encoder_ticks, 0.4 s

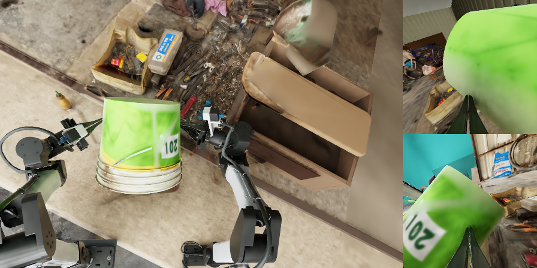R joints -2 101 58 34 -74 9, 414 -73 233, 30 95 -3, 91 -29 -29, 0. L joints 18 104 42 72 72 13, 412 188 212, 60 -80 6, -72 -57 -39, 0. Camera 144 20 908, 33 -21 -92, 1 -98 22
2024,3201,2711,2436,1202,2151,0,2255,3226,2531,2867,2863,2191,0

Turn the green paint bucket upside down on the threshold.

2050,3169,2662,2506,1153,2158,0,2223,3132,2491,2828,2949,2232,0
